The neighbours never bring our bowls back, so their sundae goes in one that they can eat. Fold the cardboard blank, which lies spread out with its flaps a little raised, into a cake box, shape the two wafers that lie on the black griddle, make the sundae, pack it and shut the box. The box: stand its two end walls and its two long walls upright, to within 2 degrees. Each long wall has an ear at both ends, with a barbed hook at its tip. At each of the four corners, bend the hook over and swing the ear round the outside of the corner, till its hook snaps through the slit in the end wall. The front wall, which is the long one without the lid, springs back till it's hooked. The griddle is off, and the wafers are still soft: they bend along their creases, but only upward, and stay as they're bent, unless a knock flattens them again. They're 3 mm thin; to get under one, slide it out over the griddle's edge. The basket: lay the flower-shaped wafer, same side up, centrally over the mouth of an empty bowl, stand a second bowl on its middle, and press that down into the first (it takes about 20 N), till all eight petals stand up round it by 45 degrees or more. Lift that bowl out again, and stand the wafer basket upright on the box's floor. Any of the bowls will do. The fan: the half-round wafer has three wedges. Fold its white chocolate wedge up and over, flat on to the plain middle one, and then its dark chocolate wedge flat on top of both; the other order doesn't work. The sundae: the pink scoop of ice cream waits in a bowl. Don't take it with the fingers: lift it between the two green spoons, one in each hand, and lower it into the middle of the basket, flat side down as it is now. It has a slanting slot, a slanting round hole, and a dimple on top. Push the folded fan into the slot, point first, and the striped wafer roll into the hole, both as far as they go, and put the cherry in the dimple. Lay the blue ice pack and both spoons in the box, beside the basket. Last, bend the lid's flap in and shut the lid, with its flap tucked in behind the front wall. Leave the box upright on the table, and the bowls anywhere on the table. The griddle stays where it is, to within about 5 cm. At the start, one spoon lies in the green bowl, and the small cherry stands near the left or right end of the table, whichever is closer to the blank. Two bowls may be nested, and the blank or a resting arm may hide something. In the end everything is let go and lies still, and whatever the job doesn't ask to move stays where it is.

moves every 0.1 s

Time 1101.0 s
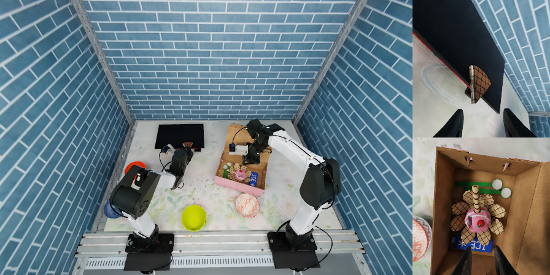C550 R548687364470596502513502599027 L474695393509539592551419529048

R499498493505499507500 L500505500502494495500
R499495486510498513500 L501508500505489489500
R497489481514498519500 L501509500506486483500
R492477486519497523500 L502505501508485480500
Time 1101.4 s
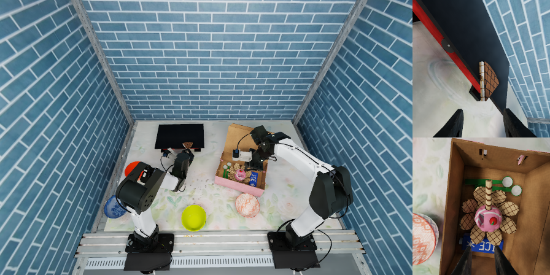C550 R550689357463593506513499599027 L475700392504538593543416532048

R487473493522496525500 L501497503511483478500
R485477493522495525500 L501495504512483477500
R486479492521493524500 L502493506513483476500
R486478491522492524500 L502490509514483475500
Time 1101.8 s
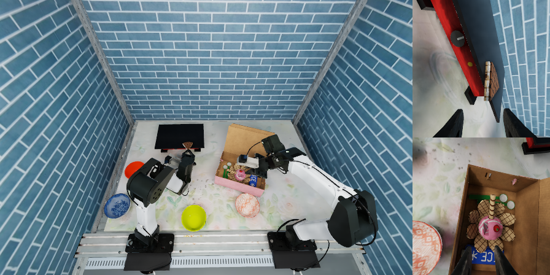C550 R549685351444580520512484598027 L475702392497530595522407530048

R486475492523491524500 L502490508514483475500
R486474490523491523500 L503490508514483474500
R487473490524490522500 L502489507511487480500
R487472489524489522500 L500490505508491486500
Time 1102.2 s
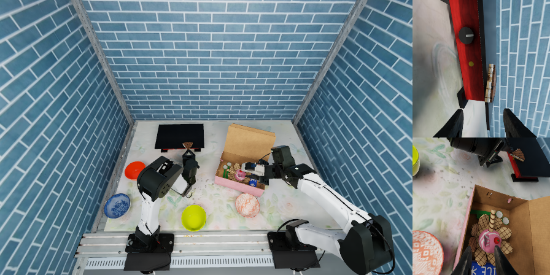C550 R547682347430566528510470595027 L476703393489523597503403523048

R488472488524489521500 L496491510505495492500
R488472487525488520500 L495495515503497496500
R489472485526487519500 L496497519502498497500
R490472484526487518500 L497498520
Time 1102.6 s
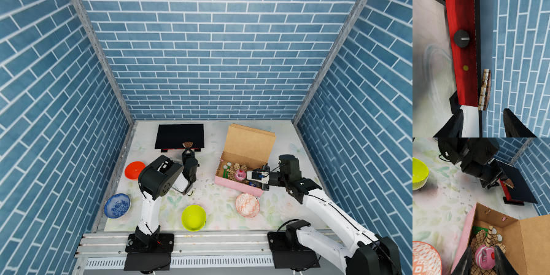C550 R545678341416543532509452587027 L475701396485520597498402520048

R491471483526487517505 L498498519
R492471482526486516505 L500499518
R492471481527486515500 L501501513
R493473480527486514500 L502504508
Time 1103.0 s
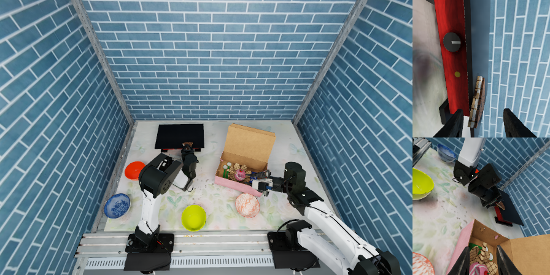C550 R543674335407524529507436577031 L474700400484518597496402517048

R493474479527486513500 L503507501497503501500
R495473479527486512500 L504508497497503501500
R495471480527486511500 L503499501499502500487
R494469480528486510500 L501490505500501499487
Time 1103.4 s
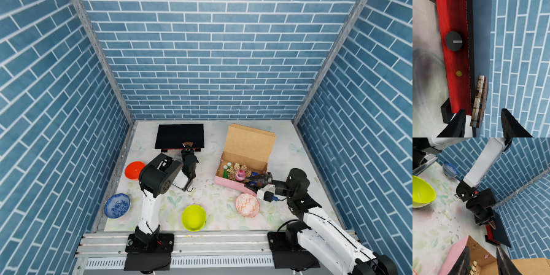C550 R541669330402509520506421562031 L474700400485519597496402518039

R496475485521490507500 L501487505501501499480
R498481490515494505500 L502484505501501499487
R500488494509497503500 L502481506502501499482
R500494497505498502500 L502479506502501498488
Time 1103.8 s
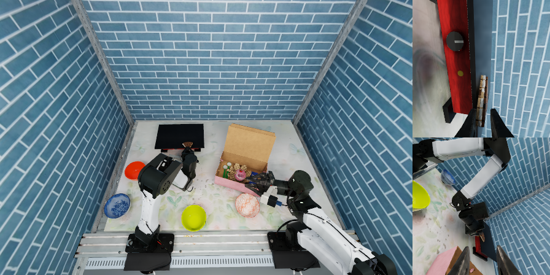C550 R541664327401502515506414550031 L474701400485520597497402520018

R500497498503499501500 L502481506503501498483
R500498498 L502483505502501498488
R500498499 L502485505502501498493
R500498499 L502485505502501498493
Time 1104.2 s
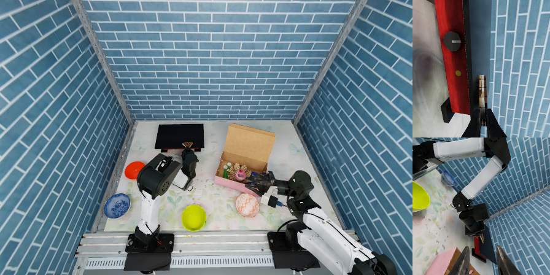C550 R541664327401501513506413549031 L474700400485520597497402520008

L502485505503501498493
L502485505503501498493
L502485505503501498493
L503481499502501499493
L503477492501501499493
L504470490
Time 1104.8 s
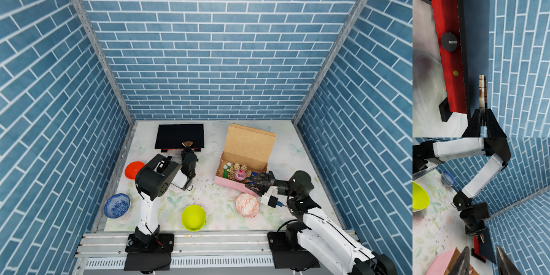C550 R541664327401501513506413549031 L474697399485520597497402520008

L502467489
L503468491
L502471491
L506478486499507503493
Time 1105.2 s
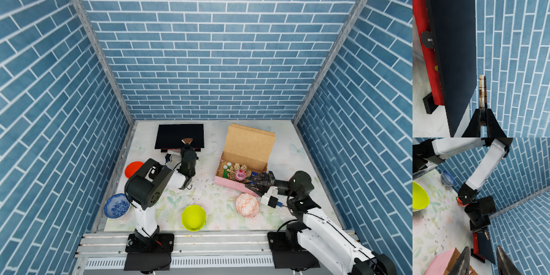C550 R541664327401501513506413548031 L475687397486518597497402518008

L512484481498514508493
L517489477498521512493
L522488477499525514493
L523484478502526514493
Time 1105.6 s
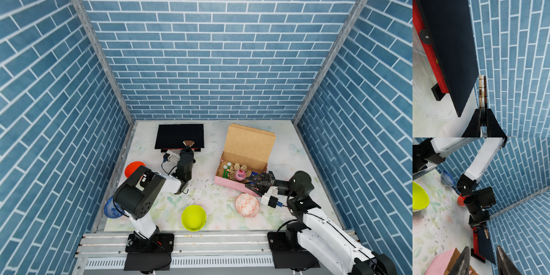C550 R541664327401501513506413548031 L477685390500520598510402520008

L522482479504527514493
L522484479504527514493
L524485478505528515493
L523485477506527515493
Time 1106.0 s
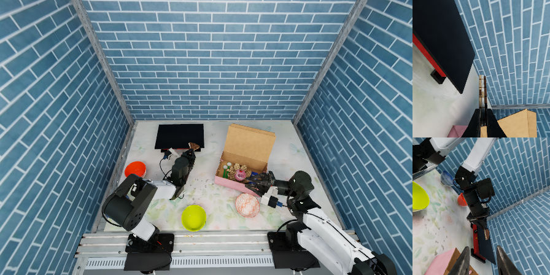C550 R541664327401501513506413548031 L483682384521519596528405512008

L523486476507527515493
L522486476508527514493
L522485476510527514493
L522485475511527513493
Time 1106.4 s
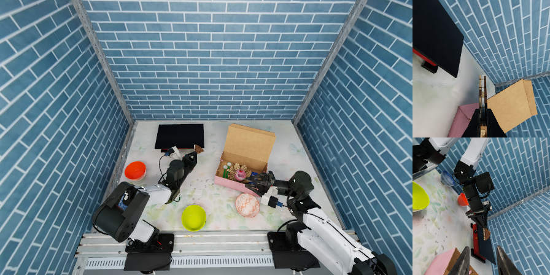C550 R541664327401501513506413548031 L488679378539518591541409500008

L523485473512527513493
L523484473513526512493
L522484473514526512493
L521484473515526511493
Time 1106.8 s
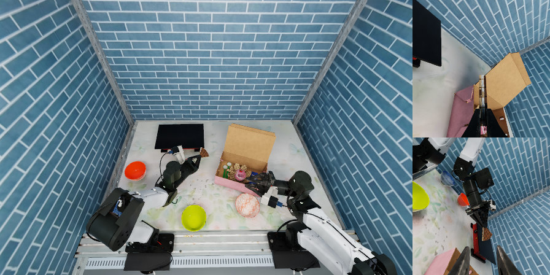C550 R541664327401501513506413548031 L495676370559514579550416478008

L520485472515526511493
L520484471517526510493
L520482470518526509493
L520479472520525508493
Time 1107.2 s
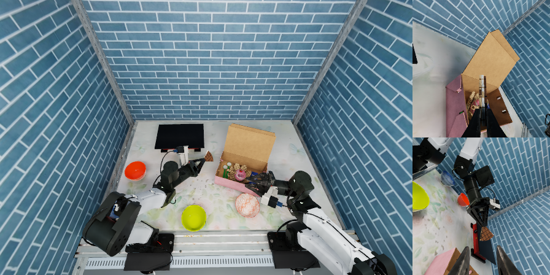C550 R541664327401501513506413548031 L500674363575511566551426455008

L520476473521525507493
L521477474522525506493
L521476475522525505493
L522475473523525504493
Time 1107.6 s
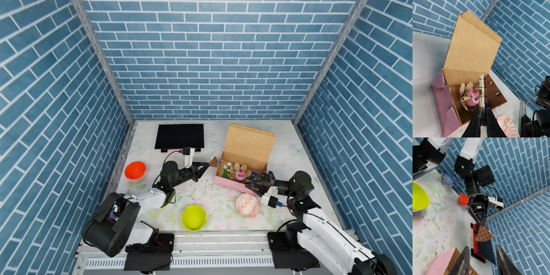C550 R541664327401501513506413548031 L505672356585510551545437437008

L523475473524525504493
L522477471525525503493
L521478471525525502493
L521478470525525501493
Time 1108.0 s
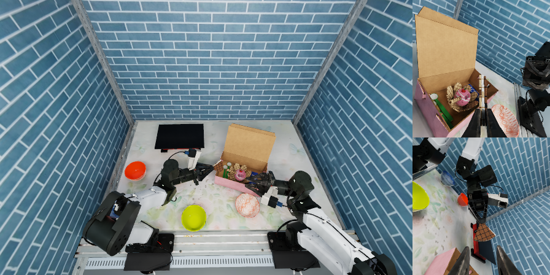C550 R541664327401501513506413548031 L511669349595506532531455416008

L520478471525525500493
L519477471526524499493
L518478471525524498493
L513481478519518498493
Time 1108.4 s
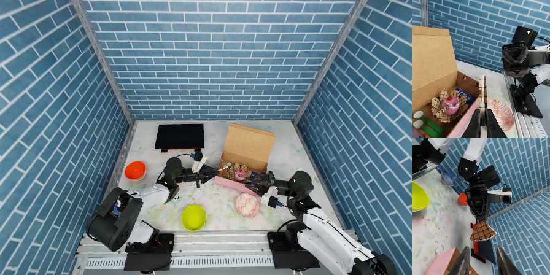C550 R541664327401501513506413548031 L515666342599503514515471406008

L511482480518517497493
L510483482517515497493
L510484481517515497493
L508485485513512497493
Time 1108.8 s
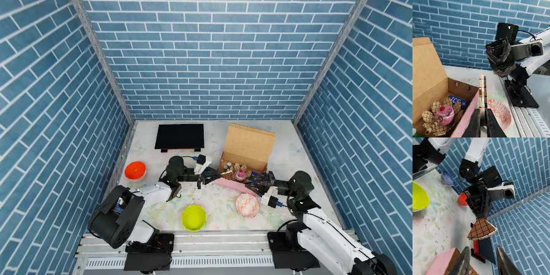C550 R541664327401501513506413548031 L518664337600501500501485401008

L506488487511511497493
L505490488510510498493
L505491487509510498493
L505491486510511498493
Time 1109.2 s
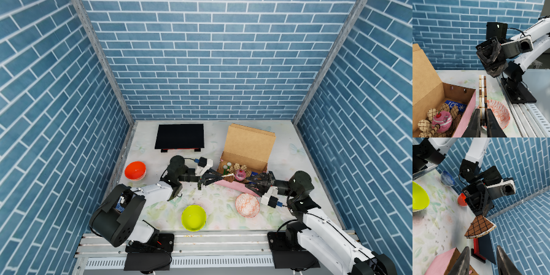C550 R541664327401501513506413549031 L519664334600501493493493400008

L506492487509511498493
L505492489507509498493
L504493492505507499493
L502492494504505499493
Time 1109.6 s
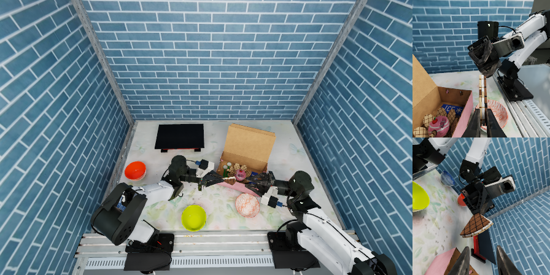C550 R541664327401501513506413549031 L520664332599501488488498401008

L502491496503504499493
L502492496502504499493
L502492496501503499493
L502492496501503499493
L502492497501503499493
L501492497501503499493
L501492497501503499493
L501492497501503499493
L501492497501503499493
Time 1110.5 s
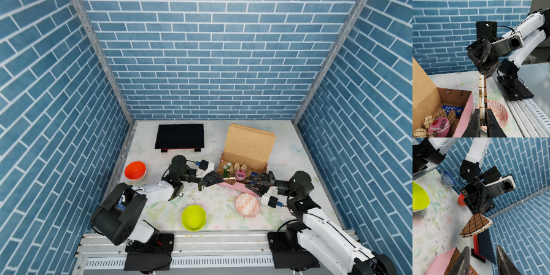C550 R541664327401501513506413549031 L520664331599501487487500401008

L501492497501503499493
L501493498
L501494498
L500497498
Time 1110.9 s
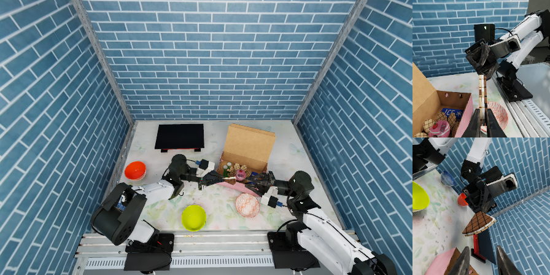C550 R541664327401501513506413549031 L521662331599500485485501401008

L500498498
L500498499
L500498499
hold
L500498499
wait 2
L500498499
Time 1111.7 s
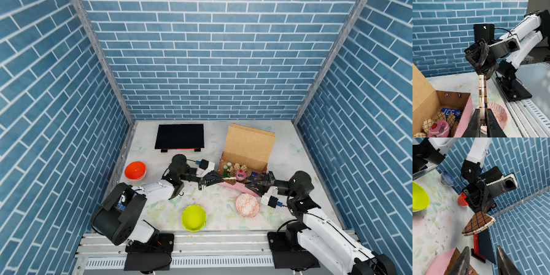C550 R541664327401501513506413549031 L521662331599500485485501401008

L500498499
L500498499
hold
hold
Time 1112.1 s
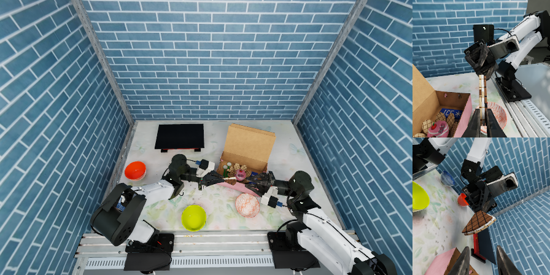C550 R541664327401501513506413549031 L521662331599500485485501401008

hold
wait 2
R498502501491500502500
R495505502483500503500
R494504502478500505500
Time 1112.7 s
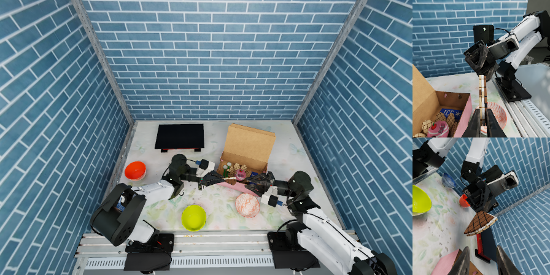C550 R540664327401500513507416553031 L521662331599500485485501401008

R494502502476501505500
R495499503476502506500
R495497503476502506500
R495498504475501506500
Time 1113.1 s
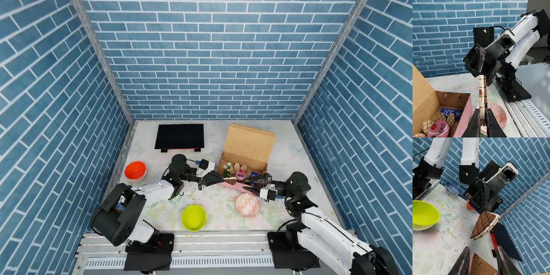C550 R539665326401500512509432572031 L521662331599500485485501401008

R495497503475501506500
R495498504475501506500
R495498503475502506500
R495498503475502506500
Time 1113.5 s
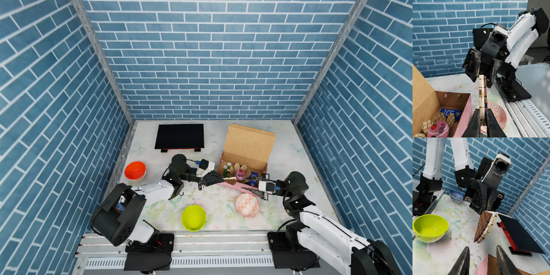C550 R537665326401499512511456589031 L521662331599500485485501401008

R495498503475502506500
R495497503476502507500
R495498503475502507500
R495498503475501507500
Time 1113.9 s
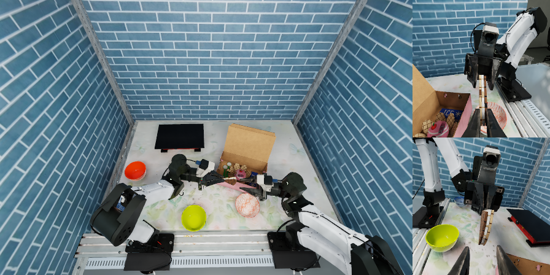C550 R535666326401498513513478597031 L521662331599500485485501401008

R495496504476501507500
R497495503484502505500
R498495502491502504500
R494489504499502503500
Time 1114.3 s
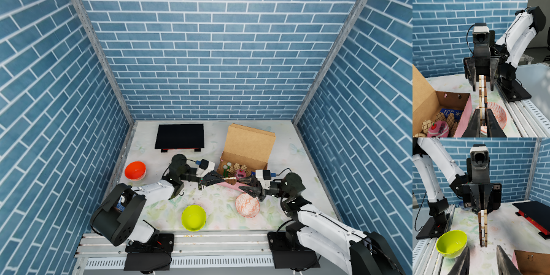C550 R534665327401497514514499599031 L521662331599500485485501401008

R488485506503501503500
R486485506504501503500
R487483508505502503500
R489481508507503504500
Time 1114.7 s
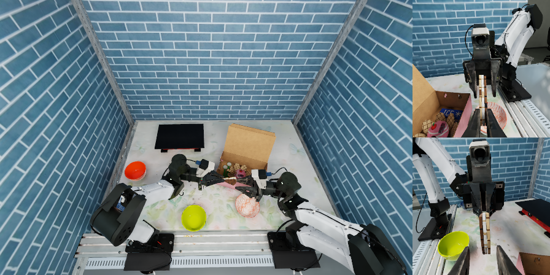C550 R531666327401498513513502599031 L521662331599500485485501401008

R492482507507503504500
R493485506506503503500
R493487505505502503500
R492488504505502503500
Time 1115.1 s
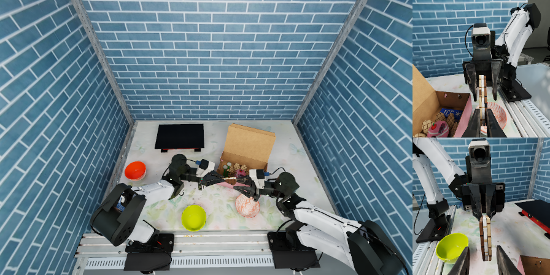C550 R529666327401498513513502599031 L521662331599500485485501401008

R493488504505502503500
R496486504505502503500
R498485505506502503500
R498485504505501503500
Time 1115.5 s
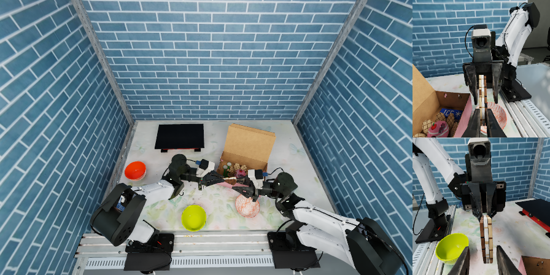C550 R528667327401498514514502599031 L521662331599500485485501401008

R498485504505501503488
R498485504505501503488
R498485504505501503493
R498485504505501503500
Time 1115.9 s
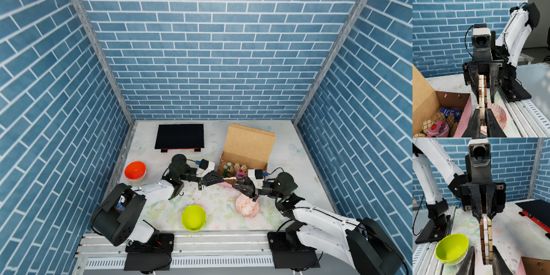C550 R528666327401498514514501599020 L521662331599500485485501401008

R498487504505501503500
R499491503503501502500
R499496501502501501491
R499498500501501500491
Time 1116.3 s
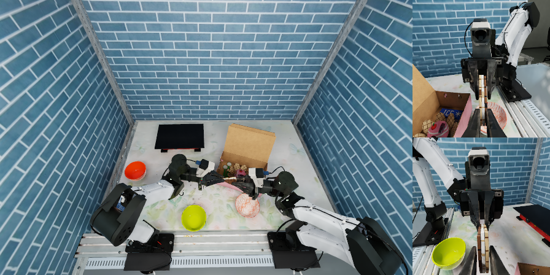C550 R527664328401496514514499599014 L521662331599500485485501401008

R499498500501500500495
hold
hold
hold
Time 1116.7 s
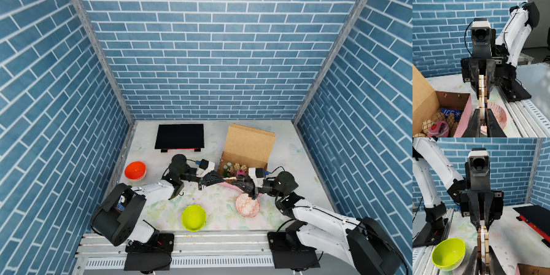C550 R527663328401495514515498599011 L521662331599500485485501401008

R500500500501500500489
R500500500501500500489
R500500499500500500492
R500500499500500500492
R500500500500500500492
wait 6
R501499500 L501500501499500500523
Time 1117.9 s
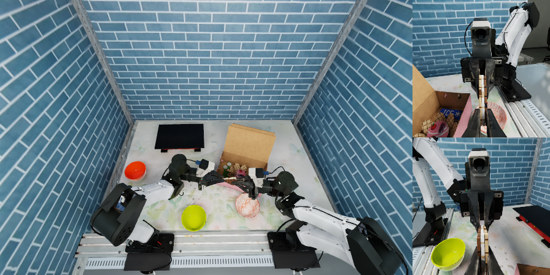C550 R527663328401495514515498599008 L521662330599500484484500401010

L501500501499500500523
L501500501499500500518
hold
L487501502
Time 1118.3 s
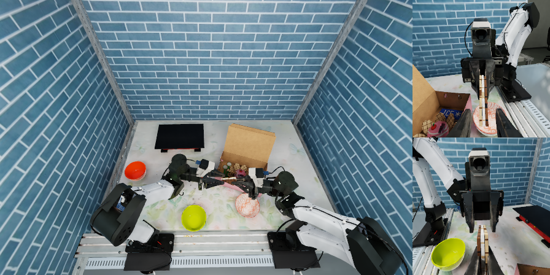C550 R527663328401495514515498599008 L521662331599500484484500401030

R500500499 L473503503499499501500
L464503502
L461506500
R504504502497505495493 L472513506499496505500
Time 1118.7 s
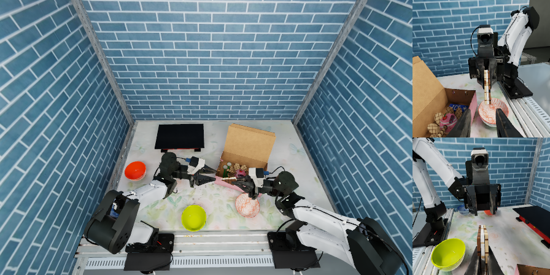C550 R527663328401495515515498599008 L511659334599499489489503401030

R507507504495511491493 L481519515500489510500
R510510508493515486493 L487523520501486515500
R510519511491517482493 L488525526502484519500
R510531515488517477493 L487533529500485523505
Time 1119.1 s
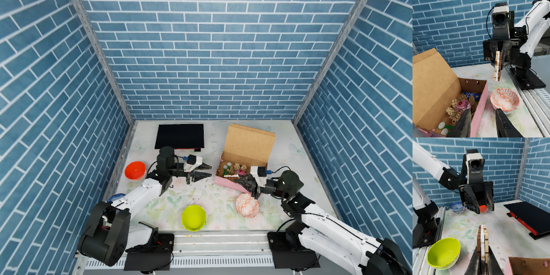C550 R529660329404503526526498596008 L507661340599510502501509400031

R510538515486517474493 L486543527497487527505
R511541514487516472493 L485545522496491529505
R512540512489515471493 L485545519496494531500
R513538511492513470493 L484544515496497531500
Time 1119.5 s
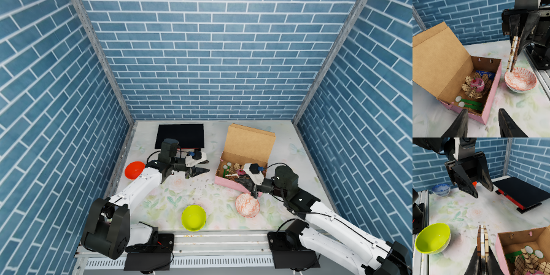C550 R531667333412528538540499592008 L505667349593534512508513401037

R514537510493512469493 L484541511496501531500
R515533509495511469493 L485539508495505531500
R515529508497509469493 L486537505494508530500
R516526508498508469493 L485536503493511529500
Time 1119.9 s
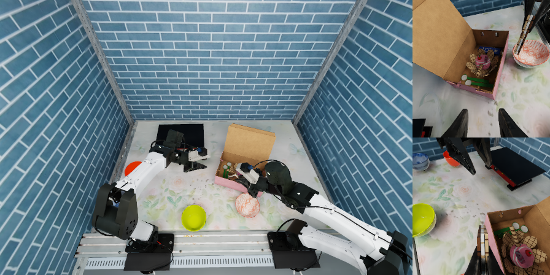C550 R533674336427553544547491588008 L502673356581558512502517401037

R517525507499507469493 L484535500492513528500
R517524507500505469493 L485533498491516527500
R517522506501504469493 L484531497490517526500
R517521506502503469493 L485528495489519524500
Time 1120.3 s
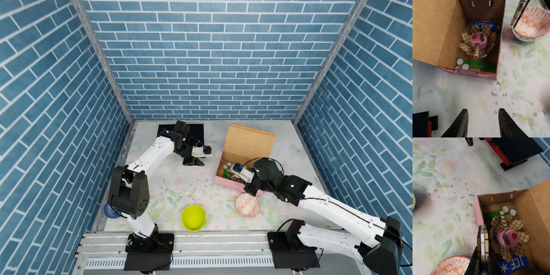C550 R536679338447571547546478586008 L500679362565576502486514402037

R517519506502502470493 L485527494487520522500
R518518506503501470493 L487523488488515516500
R518517506503500470493 L489519483489510511500
R517516505503499469493 L491514479490505506500
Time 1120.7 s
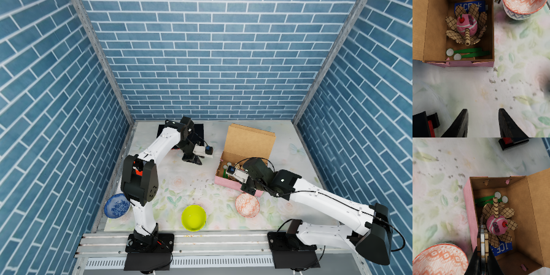C550 R539683340467581549538464585008 L497683364553584492472508404037

R517515505504498469493 L495510483491503504500
R517515505504498469493 L497509487492502502500
R518514505504497469493 L497509488492501502500
R518513506504496469493 L498509489492501502500
